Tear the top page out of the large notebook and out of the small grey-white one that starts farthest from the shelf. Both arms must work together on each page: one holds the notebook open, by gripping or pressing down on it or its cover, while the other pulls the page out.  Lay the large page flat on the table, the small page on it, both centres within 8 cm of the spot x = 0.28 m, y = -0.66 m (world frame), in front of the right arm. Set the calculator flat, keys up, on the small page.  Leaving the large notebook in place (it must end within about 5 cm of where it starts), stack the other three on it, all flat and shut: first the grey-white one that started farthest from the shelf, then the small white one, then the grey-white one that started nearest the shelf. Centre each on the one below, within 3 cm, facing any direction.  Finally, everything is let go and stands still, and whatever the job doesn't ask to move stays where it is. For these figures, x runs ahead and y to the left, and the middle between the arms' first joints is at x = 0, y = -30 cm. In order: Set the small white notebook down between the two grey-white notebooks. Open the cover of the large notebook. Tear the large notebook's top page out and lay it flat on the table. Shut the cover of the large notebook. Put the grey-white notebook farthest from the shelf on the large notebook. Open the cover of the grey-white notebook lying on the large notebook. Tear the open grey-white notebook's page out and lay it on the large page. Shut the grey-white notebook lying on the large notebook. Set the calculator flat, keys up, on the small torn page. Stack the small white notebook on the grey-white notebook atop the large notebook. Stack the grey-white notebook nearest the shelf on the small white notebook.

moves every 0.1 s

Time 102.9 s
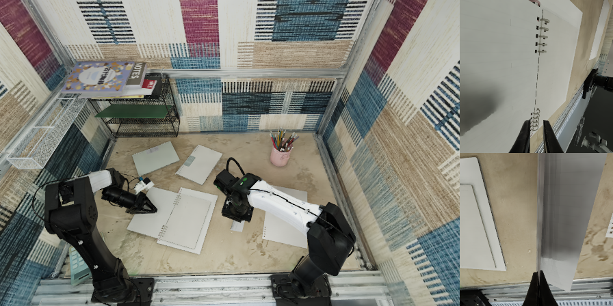C551 R497697334486599505594515470002 L419711346575566490565425491015

R542506495496499497499 L481469529512488489505
R530503496497499498499 L486473524510490490500
R529503496497498498499 L486477524510490489511
R533506495497498498499 L485481524510489488511
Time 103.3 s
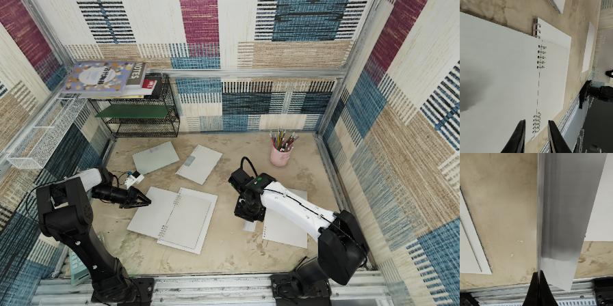C551 R510698334488599504594512469002 L411706353578562504562422491028

R543507495496499497499 L479482529511487488505
R531505495496499498499 L484485525509490490500
R529505495497498498499 L484488526511490490510
R532507495497497498499 L483490529512489489511
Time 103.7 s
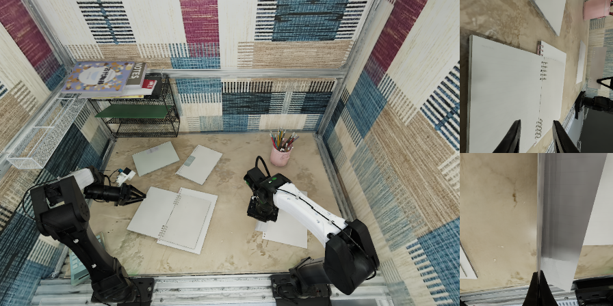C551 R520699335490599504594510468002 L406705357580558514559420493035

R541509494496499497499 L477491533514487489506
R544508496496499497499 L474493534515485489511
R543509495496497497499 L476493534516485489510
R544510495496497496499 L478494533515485489505
